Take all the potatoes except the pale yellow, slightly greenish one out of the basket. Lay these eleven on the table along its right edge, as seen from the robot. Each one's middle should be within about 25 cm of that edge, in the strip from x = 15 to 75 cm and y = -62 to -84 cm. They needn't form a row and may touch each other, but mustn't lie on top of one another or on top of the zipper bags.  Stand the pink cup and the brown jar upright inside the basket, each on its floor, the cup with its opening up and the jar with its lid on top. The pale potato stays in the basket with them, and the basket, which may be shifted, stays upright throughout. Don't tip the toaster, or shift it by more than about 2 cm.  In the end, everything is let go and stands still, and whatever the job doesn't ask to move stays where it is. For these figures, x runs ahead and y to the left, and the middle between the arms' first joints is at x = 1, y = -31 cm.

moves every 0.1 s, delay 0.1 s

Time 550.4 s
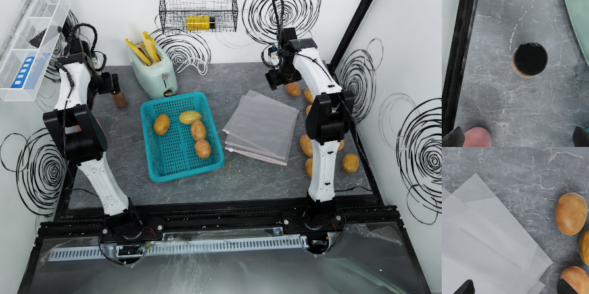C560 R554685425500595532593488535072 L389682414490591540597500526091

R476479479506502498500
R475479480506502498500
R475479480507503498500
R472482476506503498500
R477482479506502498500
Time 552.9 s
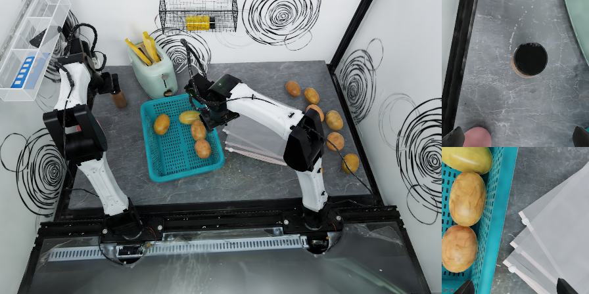C560 R494683378502594535587481545072 L389682414490591540597500526091

R481501480503503497500
R481500480504503497500
R478500479504503497500
R482500481504503497500
R485501483503503497500
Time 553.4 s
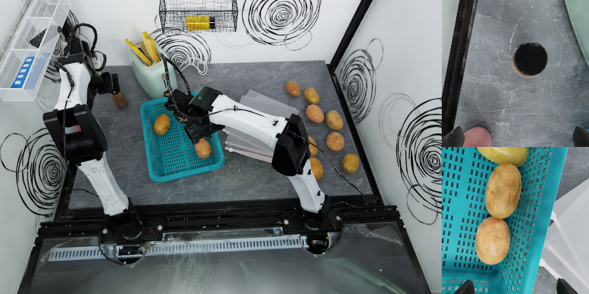C560 R483685369501594535586481547072 L389682414490591540597500526091

R491500487503504496500
R492498490504503497500
R494498491504503497500
R496498491504502497500
R497498493504502497500
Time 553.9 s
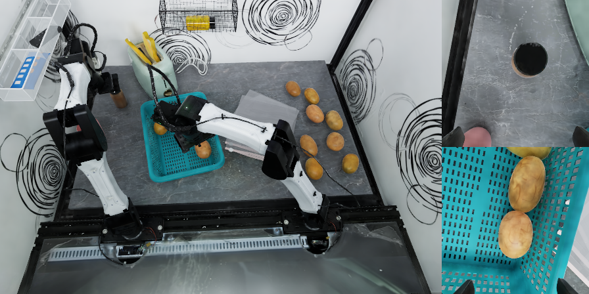C560 R478686365502594535587481546073 L389682414490591540597500526091

R499498495504502497500
R499498496504502497500
R499498496504502497500
R498497496504502497500
R500497497504502497500
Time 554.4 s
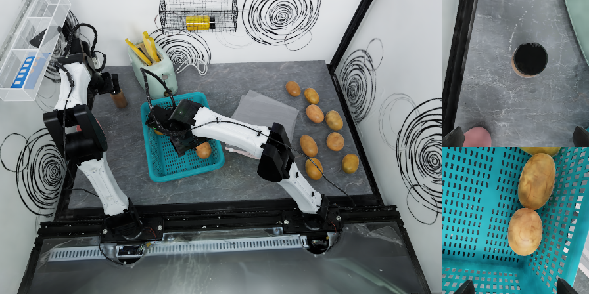C560 R475687362502594535587481546073 L389682414490591540597500526091

R503497499504502497500
R506497500504502497500
R506496502504502497500
R506496502504502497500
R506496502504502497500
